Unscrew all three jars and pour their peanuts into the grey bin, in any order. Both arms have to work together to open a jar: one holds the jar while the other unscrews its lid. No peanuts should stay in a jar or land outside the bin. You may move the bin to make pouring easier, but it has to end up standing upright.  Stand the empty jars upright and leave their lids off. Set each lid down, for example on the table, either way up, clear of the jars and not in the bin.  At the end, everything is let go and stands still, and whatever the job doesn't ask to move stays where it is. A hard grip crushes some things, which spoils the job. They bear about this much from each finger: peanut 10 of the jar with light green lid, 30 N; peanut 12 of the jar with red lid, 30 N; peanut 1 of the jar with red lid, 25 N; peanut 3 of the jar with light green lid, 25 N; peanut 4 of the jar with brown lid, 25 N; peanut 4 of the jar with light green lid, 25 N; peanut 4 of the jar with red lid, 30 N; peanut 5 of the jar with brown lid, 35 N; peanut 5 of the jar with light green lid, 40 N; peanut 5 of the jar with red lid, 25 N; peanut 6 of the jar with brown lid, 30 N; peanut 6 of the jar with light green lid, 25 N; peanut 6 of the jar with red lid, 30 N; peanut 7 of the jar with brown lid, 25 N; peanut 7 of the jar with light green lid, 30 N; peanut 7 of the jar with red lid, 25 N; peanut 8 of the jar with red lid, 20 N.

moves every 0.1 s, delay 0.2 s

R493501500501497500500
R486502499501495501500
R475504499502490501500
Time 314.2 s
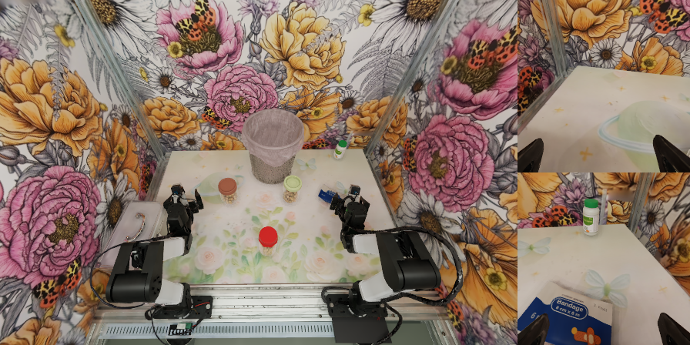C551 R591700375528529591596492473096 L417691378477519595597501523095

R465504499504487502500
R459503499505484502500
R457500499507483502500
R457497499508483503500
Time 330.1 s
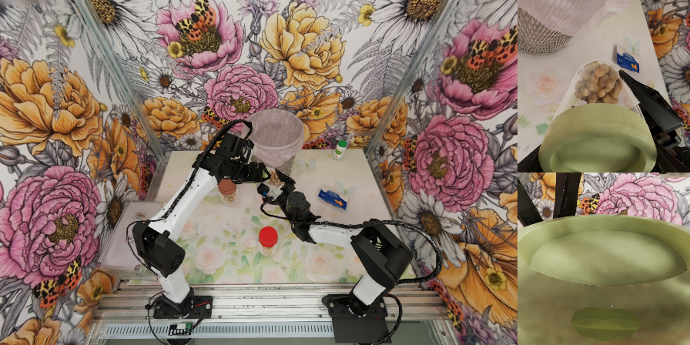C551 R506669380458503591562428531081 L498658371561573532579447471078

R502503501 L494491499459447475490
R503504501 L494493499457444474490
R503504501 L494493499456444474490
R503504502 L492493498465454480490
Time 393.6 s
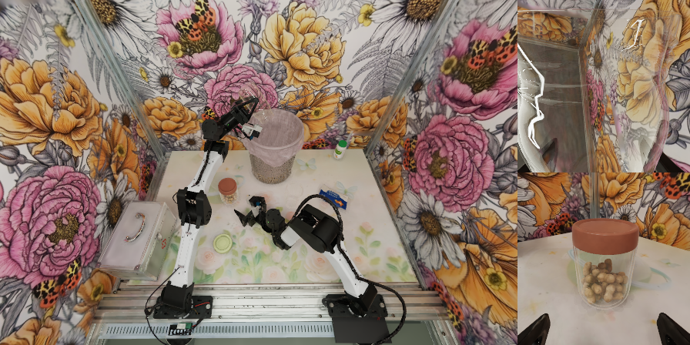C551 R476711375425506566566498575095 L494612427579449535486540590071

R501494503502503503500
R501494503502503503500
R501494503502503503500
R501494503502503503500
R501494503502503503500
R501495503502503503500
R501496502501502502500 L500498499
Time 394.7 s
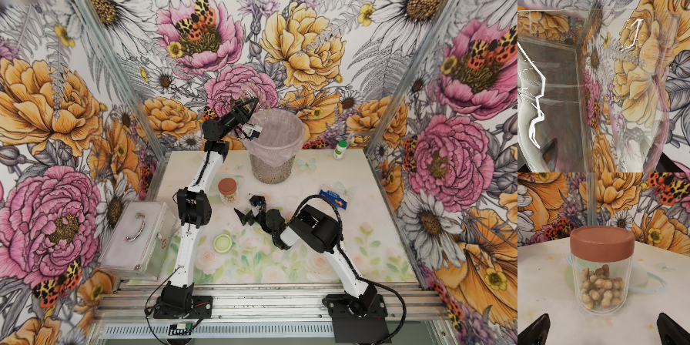C551 R476709376427504568568498573095 L494613429578449536486543589071

L500496497
L500496497
L500493496
L500493496
L500493496
R495502504 L500493496
R489504509 L500493495
R480507515 L500492495
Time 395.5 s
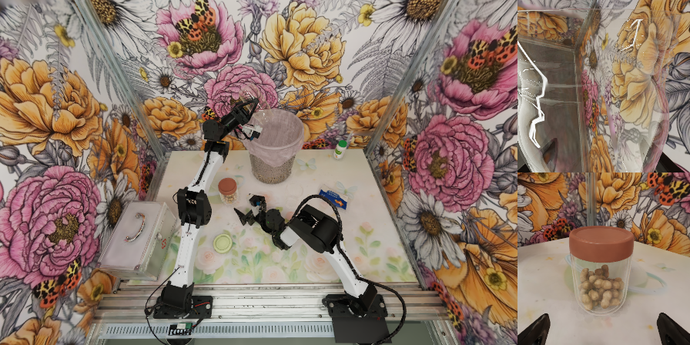C551 R476709376427503568568498573095 L494614429578450537486543589071

R475512518 L500492495
R473517520497500498500 L500492495
R473521521497500497500 L500492495
R475522521496500496500 L500492495
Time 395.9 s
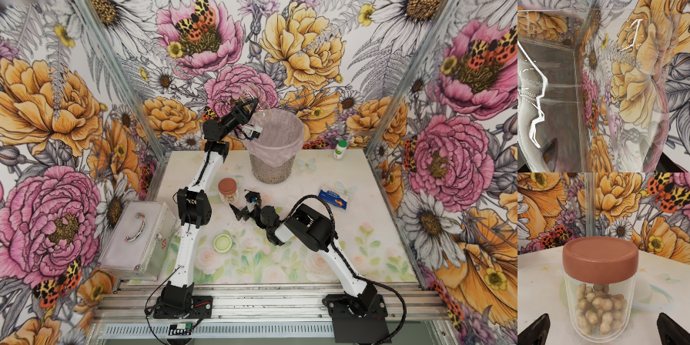C551 R467709384427498568568498573095 L494614429578450537486544589071

R477522520496500496500 L500492495
R481520515495500495500 L500492495
R485518512495500495500 L500492495
R492516506496500495500 L500492495485512491490
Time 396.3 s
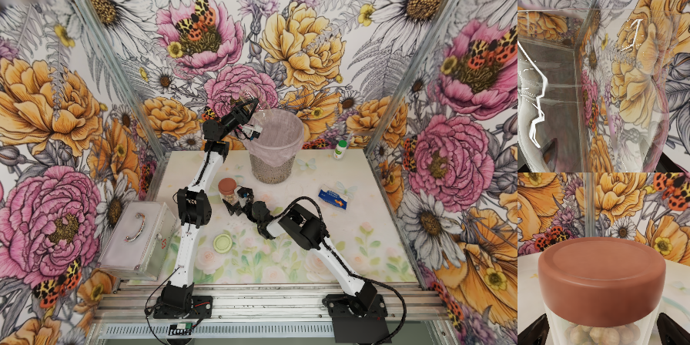C551 R460712391427498569569498573095 L494614429578450537486544589071

R496514502496500496500 L500492495467524483490
R499513499496500496500 L500492495453534476490
R499512499497500497500 L500492495445539472490
R499510499497499497474 L500493496441541470490
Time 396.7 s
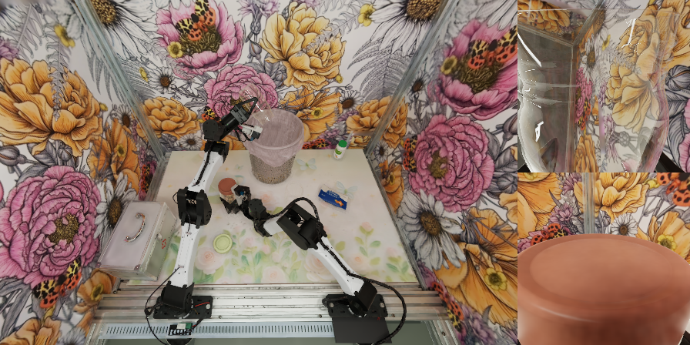C551 R459713392427500569569498573095 L494614429578450537505564577071

R499510499497499497474 L500496497439543469490
R499509499497500497485 L492501499452531476490
R499509499497499497485 L484505500465519482490
R499507499497500497485 L472512500475509487490
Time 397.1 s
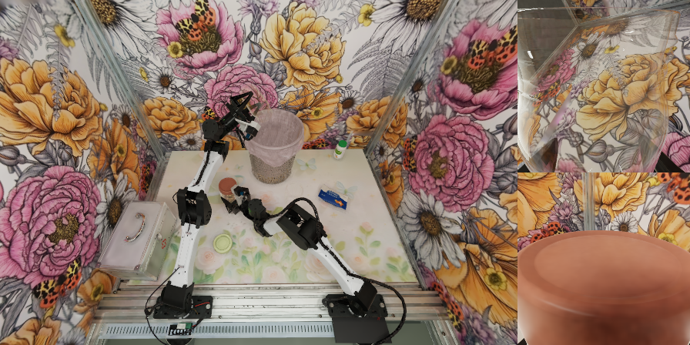C551 R459713392427500569569498573084 L494614428577449537546586523071

R499505499497500497490 L462509495481503487490
R499504499497499497490 L463503491488500489490
R500493498497500497490 L464502487490498489490
R500482498497499497490 L466504485490498489490
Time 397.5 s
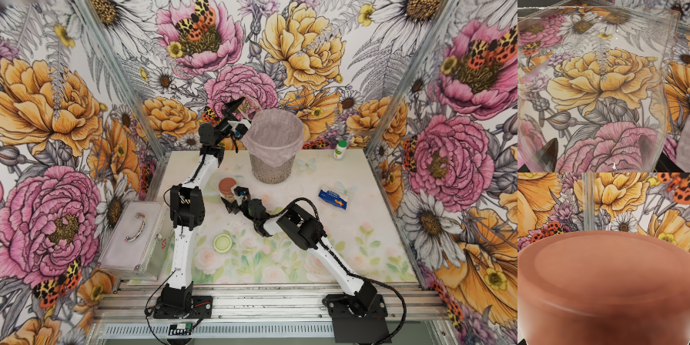C551 R459713392427500569569498573084 L483624431573454551557582493071

R501477498497499497490 L471506485491498490490
R505466495501502494490 L471509486491497489490
R509454493505504492490 L470513486490497489490
R509452494508504493490 L476510487492498491490
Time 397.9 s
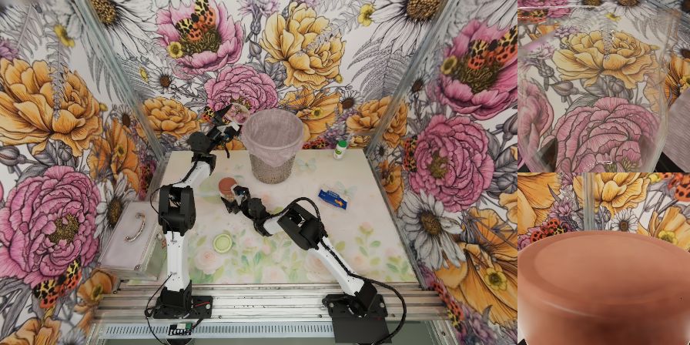C551 R459713391428505569569498573084 L474629429567455559564575484071

R514444492513506491490 L476511487492497491490
R520435490518508489490 L476514485491496490490
R517435492517507493490 L483509486494498492490
R520428492519507493490 L484513487494497492490
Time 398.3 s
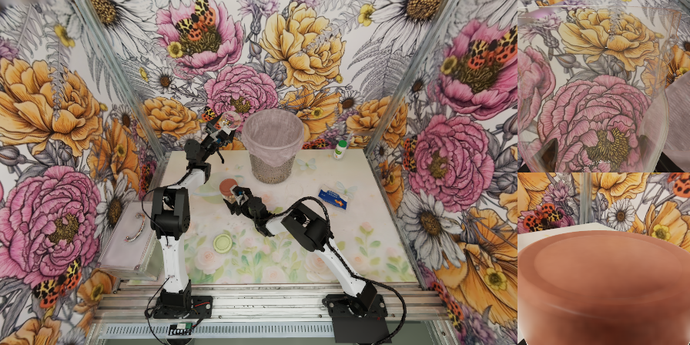C551 R464712388432515572571485569084 L466638426560460569571566477071

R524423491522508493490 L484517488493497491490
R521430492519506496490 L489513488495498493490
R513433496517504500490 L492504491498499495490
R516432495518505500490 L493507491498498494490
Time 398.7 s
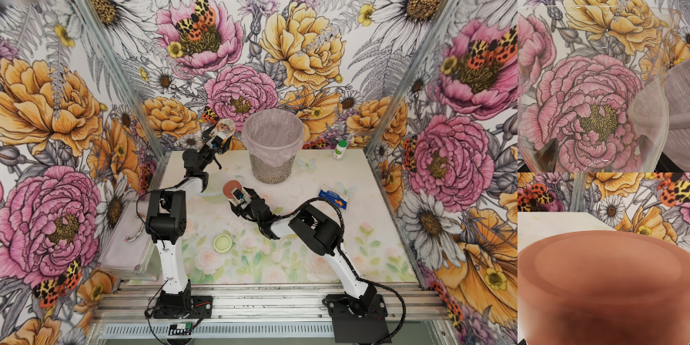C551 R471707384439519577570467563084 L461647424554465577577557472071

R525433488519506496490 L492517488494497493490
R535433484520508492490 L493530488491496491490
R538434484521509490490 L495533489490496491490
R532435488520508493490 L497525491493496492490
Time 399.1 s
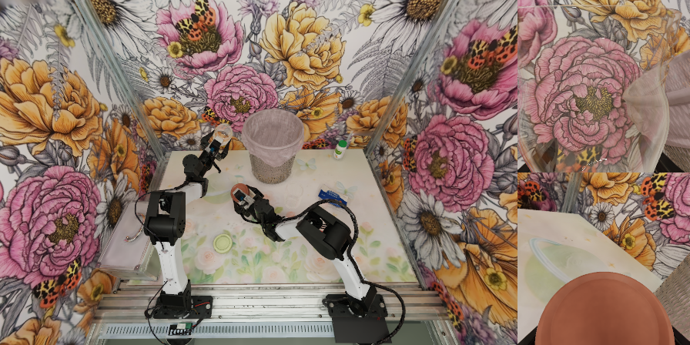C551 R477700381444517581569455557084 L458655423548470582582549470071

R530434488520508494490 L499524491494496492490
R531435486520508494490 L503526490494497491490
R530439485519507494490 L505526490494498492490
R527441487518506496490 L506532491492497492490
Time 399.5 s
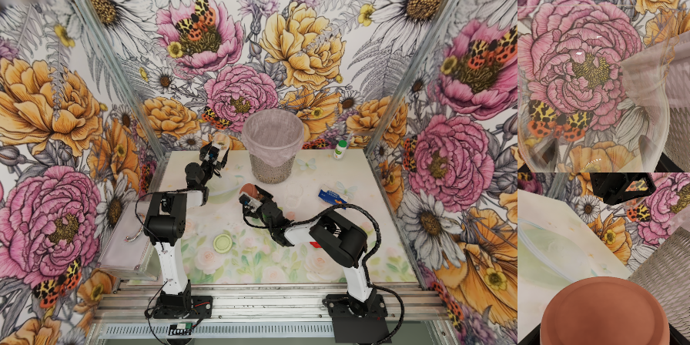C551 R487693377452516586564439547084 L456667421540478589588538470071

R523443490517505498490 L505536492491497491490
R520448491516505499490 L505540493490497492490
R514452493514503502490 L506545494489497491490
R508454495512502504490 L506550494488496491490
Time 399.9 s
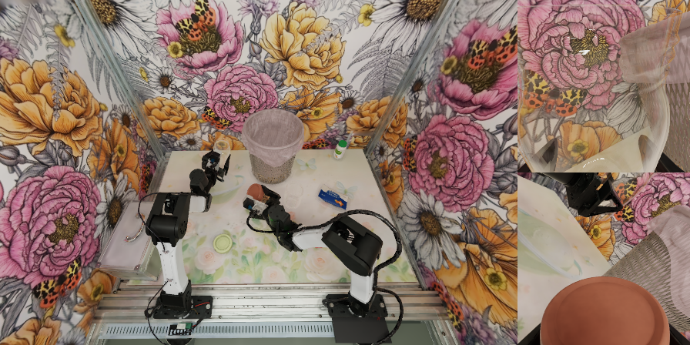C551 R494688373458514589558429539084 L456676419533486593592527471071

R505455497511501507490 L506554494487496491490
R504455497511500508490 L507555493487496490490
R503455497510500508490 L506552493487495490490
R503455496510500508490 L506551493487495489490
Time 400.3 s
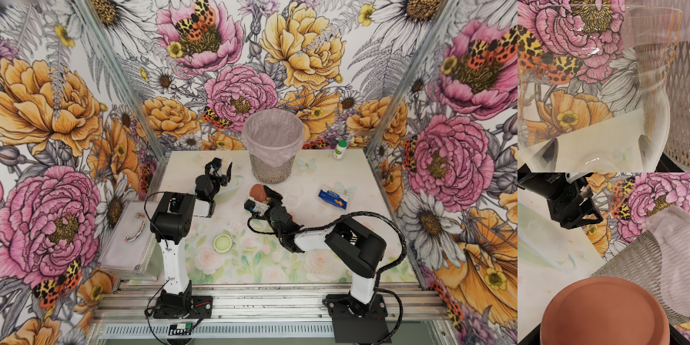C551 R495688373459514590556426537084 L456692417525498597596513475070

R503455497510500509490 L505546494489496491490
R503455497510500509490 L505543495491497492490
R503455497510500509490 L504541495494499495490
R503455497510500509490 L505539495497501497490
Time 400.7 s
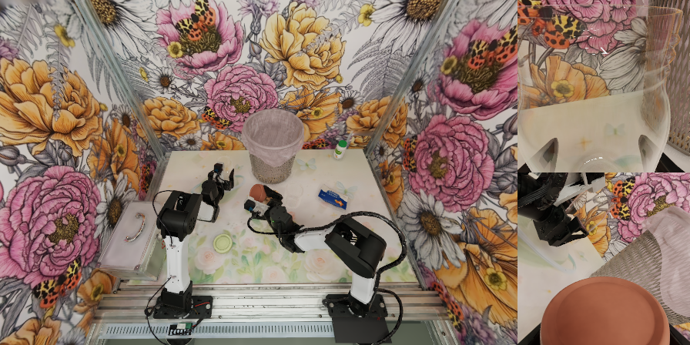C551 R495688373459514590556426537084 L456702416520506598598503480070

R503455496510500509490 L506532496
R503458497509500509490 L507525496502503500490
R502467498508500507490 L508513497503503500490
R502478498505500505490 L508513497501503500490
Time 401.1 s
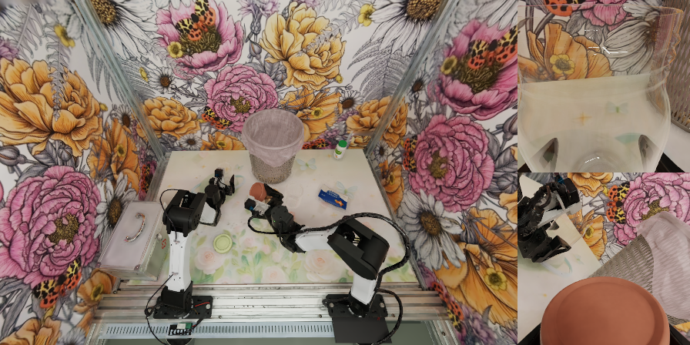C551 R496682373459509591558426534084 L456711416518509598598500482070

R501484498504500503490 L508513497500503501526
R501484498504500503490 L508513497499504501526
R501484498504500504490 L508513497499504501518
R501484498504500504490 L509512497500504501500
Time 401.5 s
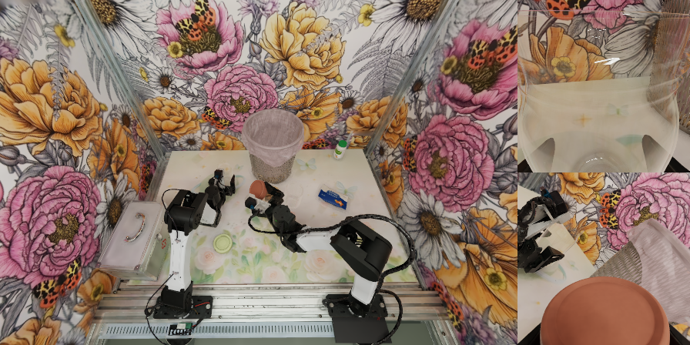C551 R496681373459508591559426533084 L456711416517508598599500483094

R501484498504500504490 L507509488500504501500
R501485498503500504490 L505505480500504501500
R501485498503500504490 L502501468500504501500
R501485498503500504490 L501489462501504500500
R501485498503500504490 L501472463504504499500
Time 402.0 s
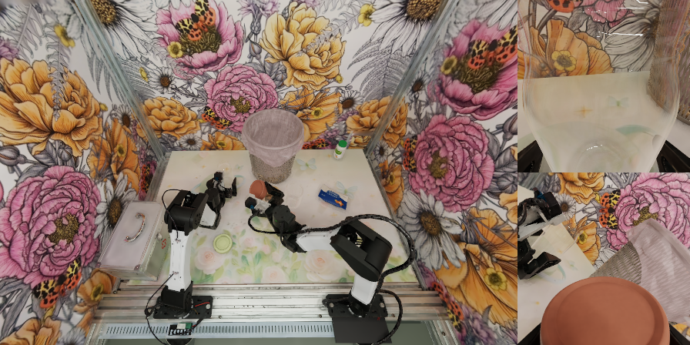C551 R496681373459507591559426533084 L454716411517513598599500483095

R501485498503500504490 L502465466506505499500
R501485498503500504490 L504465474500507497500
R501487499503500503490 L506470479493510496500
R500491500502500502490 L509471484488512495500
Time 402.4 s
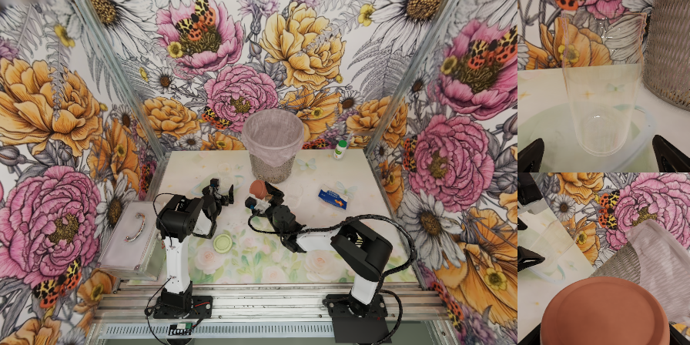C551 R496679372459506591560427532084 L452708400517513598599499483095

R500496500 L509477484484513495500
L510484482479514495500
L513487481476515495500
L515481482476515495500
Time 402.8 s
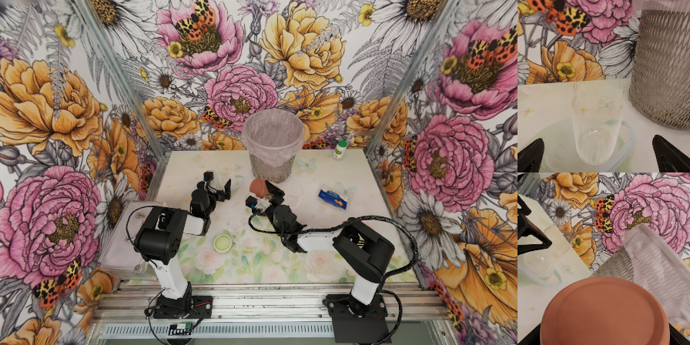C551 R496678372459504591561427531084 L452691396526520594597491476095

L516478481477515494500
L515488481479513495500
L515491479478512495500
L515489478478512495500
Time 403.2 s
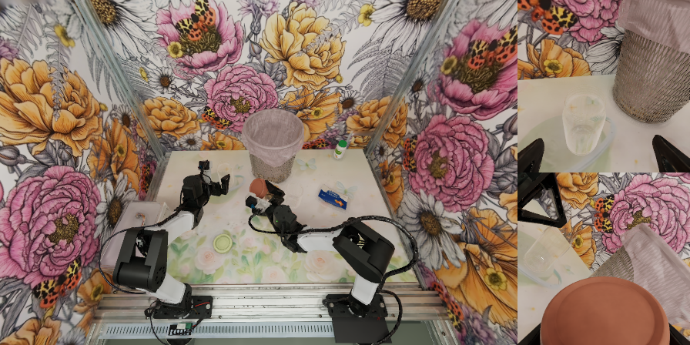C551 R496678372459504591561427531084 L454678393534530589594483470095

L514485480481512495500
L516476478482512494500
L519475475481512493500
L519479476482512494500
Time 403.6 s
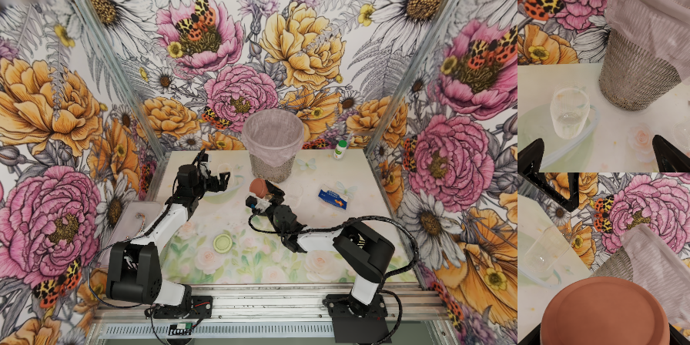C551 R496677372459504591561427531084 L456671389541543580591475467095

L524479473481513494500
L529480470479514494500
L528483472480513495500
L533489471478514495500
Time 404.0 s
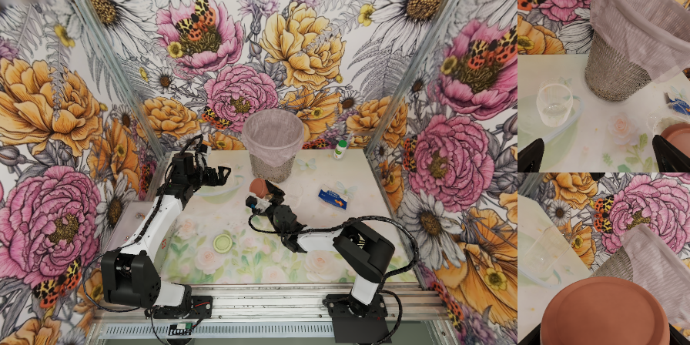C551 R496677372459504591561427531084 L459660384548552571588466466095

L534502473476514496500
L533507474476513497500
L526510479481511497500
L523509481483510497500
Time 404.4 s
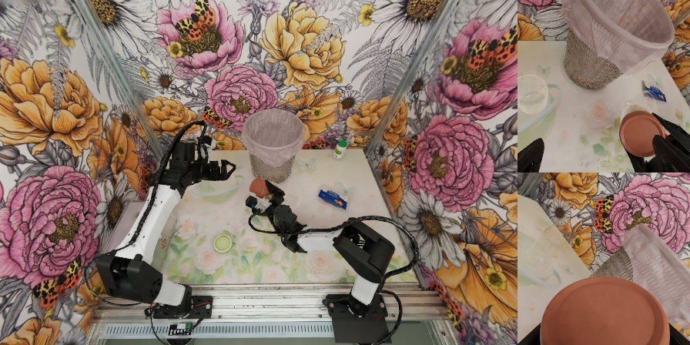C551 R496677372459504591561427531084 L467652378555560558583459463095

L522509484485510497500
L524507487486510497500
L522506488487509497500
L520506489488508497500
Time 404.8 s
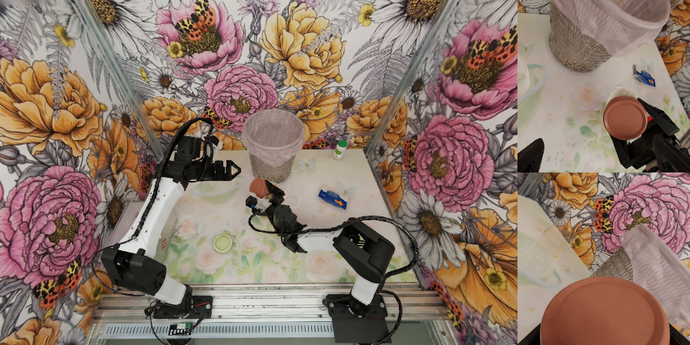C551 R496677372459504591561427531084 L471652374558567547582454465095

L519507490489508497500
L518508491489508497500
L519508492489508498500
L517508493490508497500
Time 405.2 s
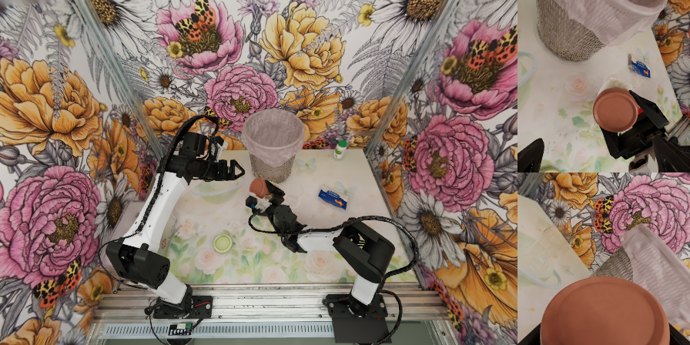C551 R496677372459504591561427531084 L474652372559571539581451466095

L515507493492507497500
L512507494494506497500
L511505496496505497500
L511504498497505497500
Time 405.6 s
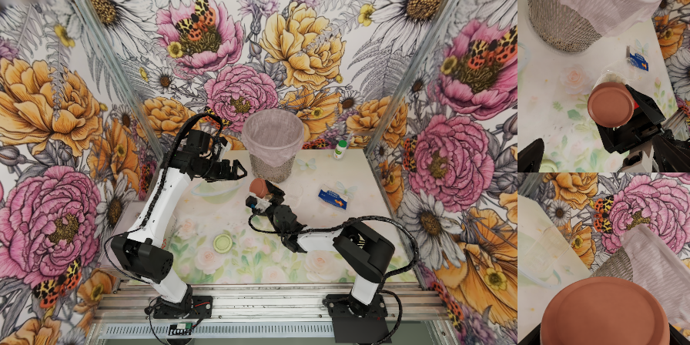C551 R496677372459504591561427531084 L476653370559573534580450468095

L511503499497505496500
L511503499497505496500
L511503499498505496500
L511503499498505496500
L511504499498505497500
L511504499498505496500
L511504499498505496500
L511504499498505497500
L511504499498505497500
L511503499498505496500
L511504499498505496500
L511504499498505497500
L511504500498505497500
L511504500498505496500
L510503500498505496500
L510504500498505497500
L510504500498505497500
L510504500498505497500
L510504500498505497500
L510504500498505497500
L509503499498504497500
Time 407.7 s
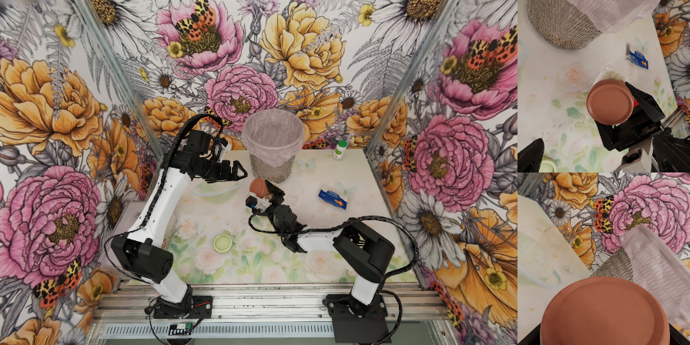C551 R496677372459504591561427531084 L476654370560573532580449467095

L507501499499504498500
L504499499500503498500
L503498499
L502499499
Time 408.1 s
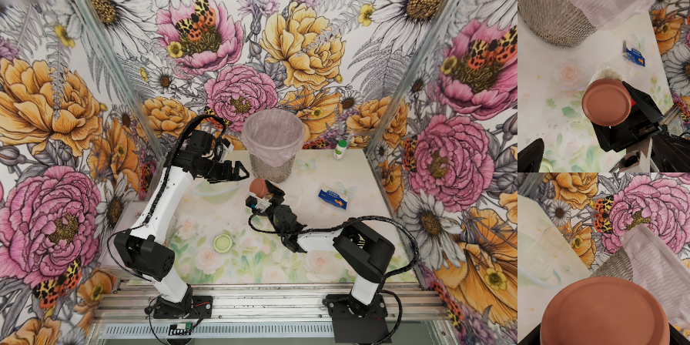C551 R496677372459504591561427531084 L478654370562573530578447467095

hold
hold
R497503499499500504490
R495506499497500508490
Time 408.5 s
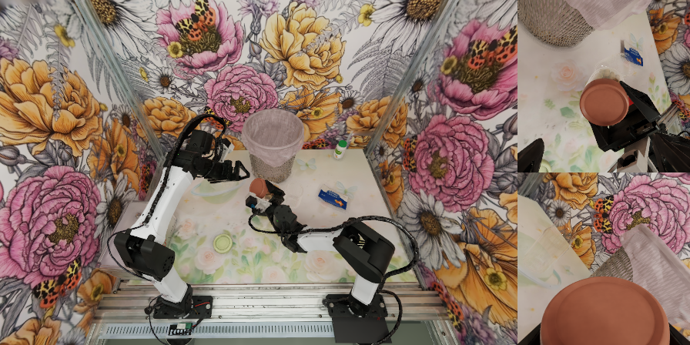C551 R496677372459504591561427531084 L478654370563572529577447466095

R491513498494499514490
R488522499491499518490
R487531500489500521490
R488538501487500522490
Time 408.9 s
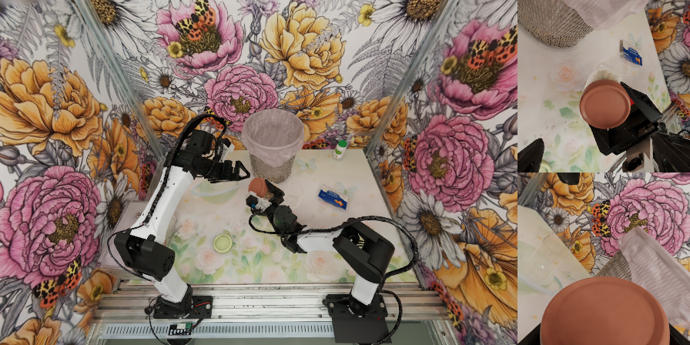C551 R494675372458500591569435532084 L478654370563572529577446465095

R491539501487500524490
R493535502487501525490
R495532503487501526490
R496530502487501527490
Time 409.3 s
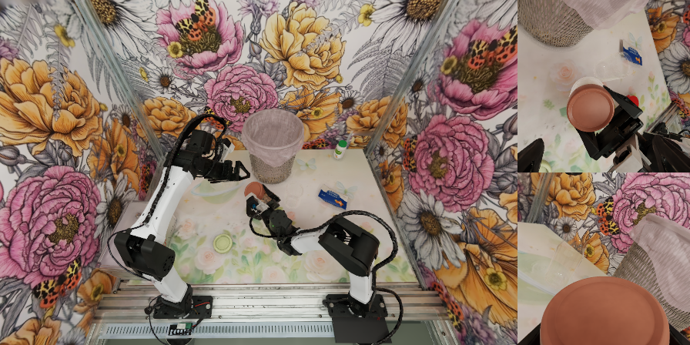C551 R491684372457500590580455539084 L478654370563572529577446465095

R497530502488501527490
R497531501488501526490
R499531501489500521490
R500529500491500517490
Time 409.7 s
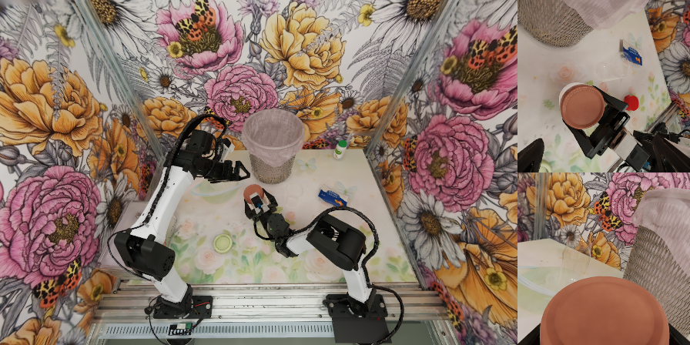C551 R489690372457498590589480542084 L478654370563572529577446465095

R501530500493500511490
R501534500495501507490
R501535500496501503490
R502535499496501501490
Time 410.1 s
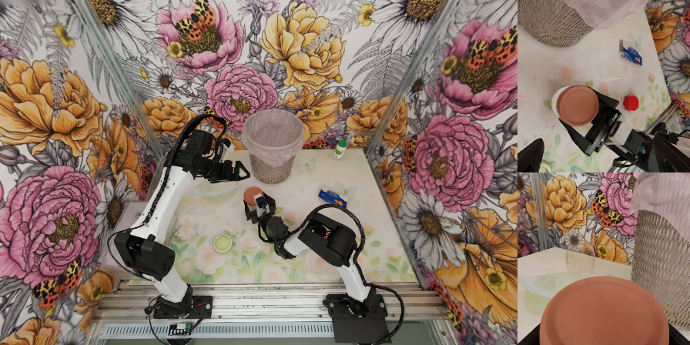C551 R489694372457496590590495543084 L478654370563572529577446465095

R502528499496501500490
R502521499497501500490
R502518499497501500514
R502519499497500500513
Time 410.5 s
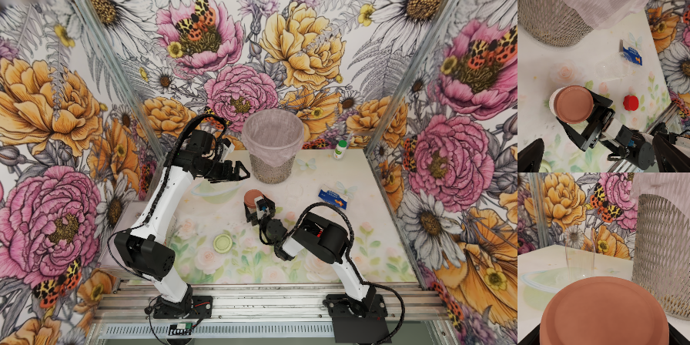C551 R489698373458496590591496542084 L478654370563572529577446465095

R502522498496500499511
R503535498493500494500
R503551498489500490500
R503561498486500488500
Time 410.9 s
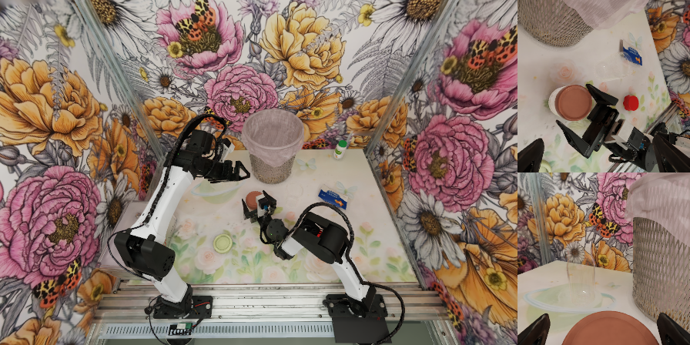C551 R489691373459486590591501542095 L478654370563572529577446465095

R502569499485500487500
R502574499484500486500
R503576499484500485500
R504574498484500485500
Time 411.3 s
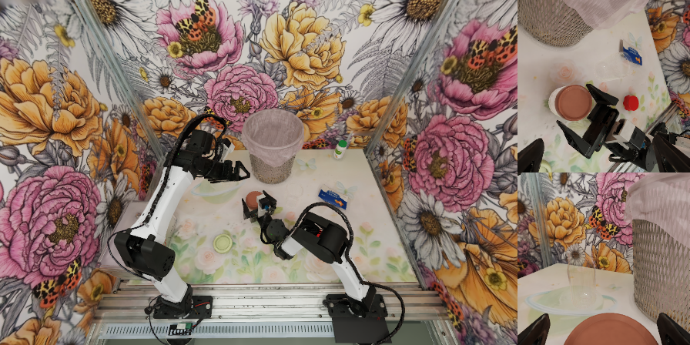C551 R488693373459486590591503542095 L478654370563572529577446465095

R504570498484500485500
R504569497484500485500
R504569497484500485500
R504572498484500484500
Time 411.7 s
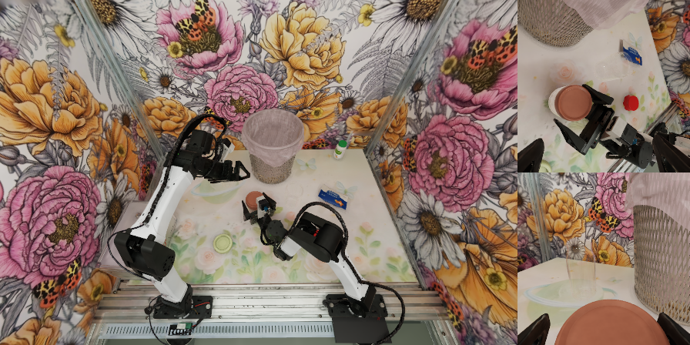C551 R488696373459489590591503542095 L478654370563572529577446465095

R504572497484500484500
R505572497484500483500
R505571496484500483500
R505571496484500483500
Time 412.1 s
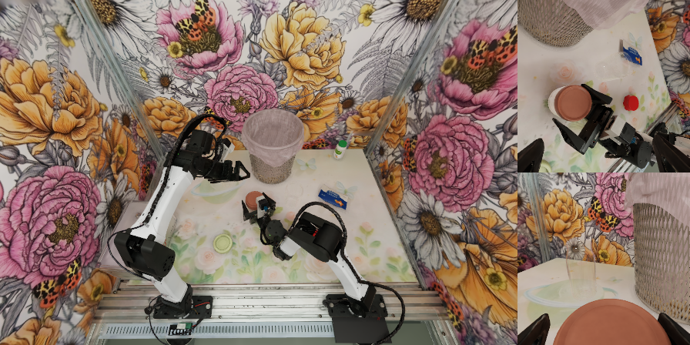C551 R488697374459489590591504542095 L478654370563572529577446465095

R505572496484500483500
R505571496484500483500
R505571496484500483500
R505572496484500483473
R505571496484500483473
R505572495484499483485
R505572495484499483486
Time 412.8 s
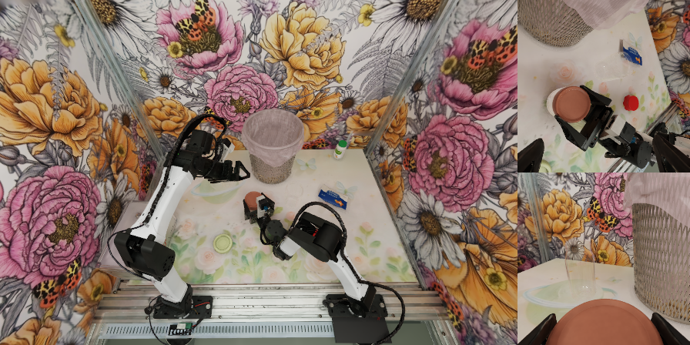C551 R488697374459488591591505541083 L478654370563572529577446465095

R505572495484499483486
R505571495484499483490
R505572495484499483490
R505572495484499483490
R505572495484499483490
R505572495484499483490
R505572495484499483490
R505571496484499483490
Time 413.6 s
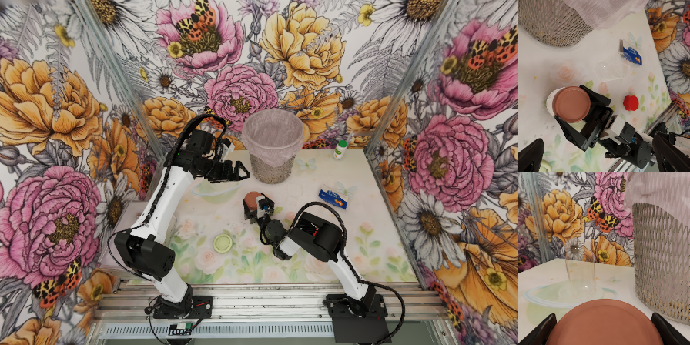C551 R488696374459488591591505541083 L478654370563572529577446465095

R505571496484499482490
R504571496483499481490
R504571496483499481490
R504571496483499481490
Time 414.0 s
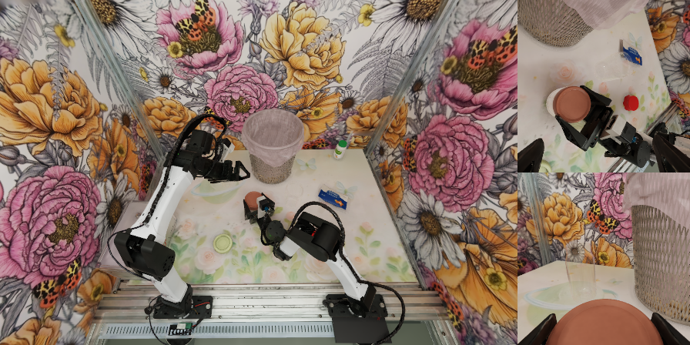C551 R488696374460487590591506541083 L478654370563572529577446465095

R503558496485499482490
R503544496487499483490
R503532496488500483490
R502519497490500484490
R503520498491500486514
R503520498492501488513
R503520498494501489511
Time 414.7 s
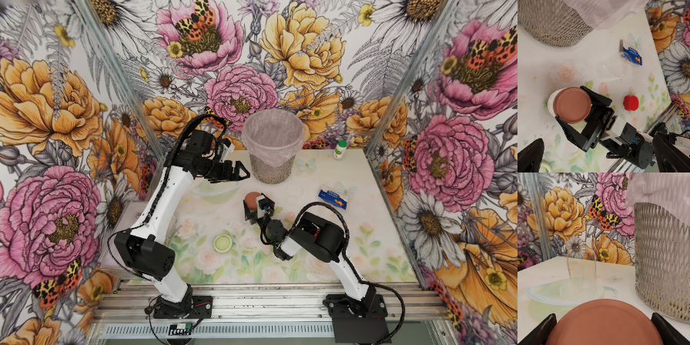C551 R488696373458492590591503542085 L478654370563572529577446465095

R503517498495501491500
R503520498495501492500
R503525498494501492500
R503533498493501491500
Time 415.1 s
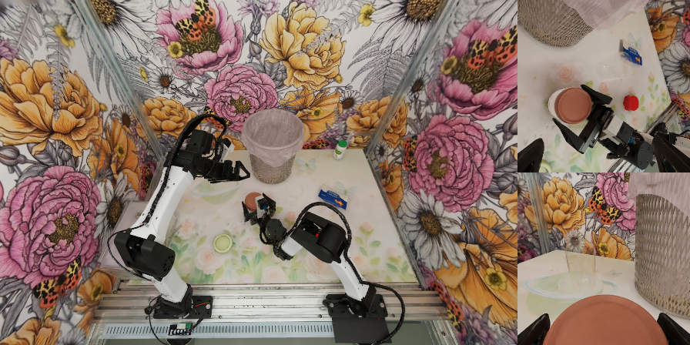C551 R488698373458494591591502542095 L478654370563572529577446465095

R503538498493500491500
R503539498493500491500
R503541498492501491500
R504536498493501492500
R503533498494501492500
R503534498494501492500
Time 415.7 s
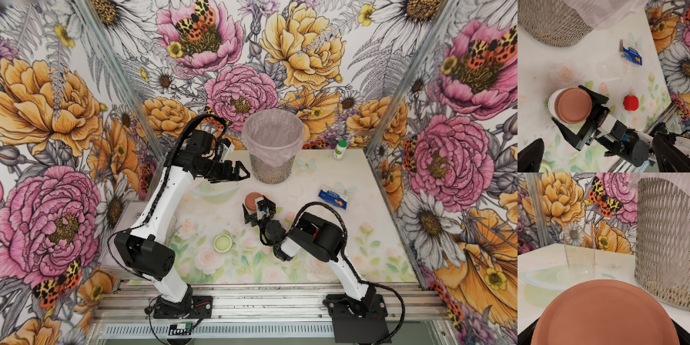C551 R488703373458498591591501542095 L478654370563572529577446465095

R503531498494501493500
R502529498494500494500
R502528498495500494500
R502529498495500494500
